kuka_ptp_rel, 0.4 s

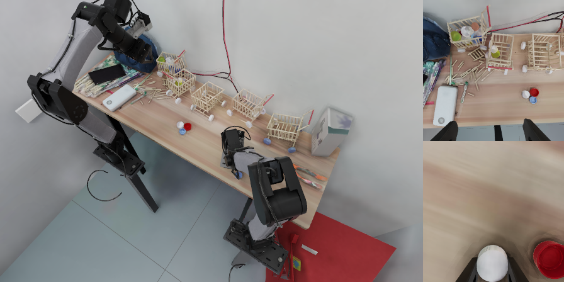R joints 47 91 40 -15 12 24, 237 -99 16, 40 14 -91, 34 -94 0, 32. L joints 9 76 95 -79 7 9, 292 342 304, 49 -3 -87, -2 -100 3, 72. Camera -186 -247 907, 44 27 -86, 53 -85 0

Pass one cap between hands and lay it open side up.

R: PTP_REL {A1 -0.98, A2 -6.25, A3 0.88, A4 -1.12, A5 -2.77, A6 2.73}
R: GRIP(21.8)
L: PTP_REL {A1 -11.12, A2 1.33, A3 -13.72, A4 28.79, A5 -0.42, A6 -14.09}
L: GRIP(72.1)
